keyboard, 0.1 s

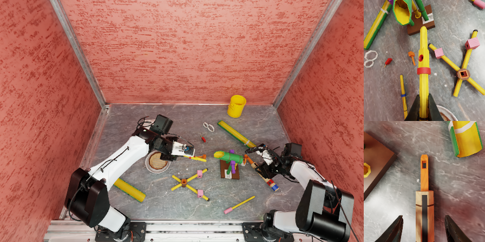R 401 834 388, -27 87 42, 85 1 52, 52. L 3 711 390, 59 80 11, -23 30 -92, 11. Camera 883, 1 77 63, 100 -1 0

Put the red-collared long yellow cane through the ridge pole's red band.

R> a1 f4 w2 L> x11
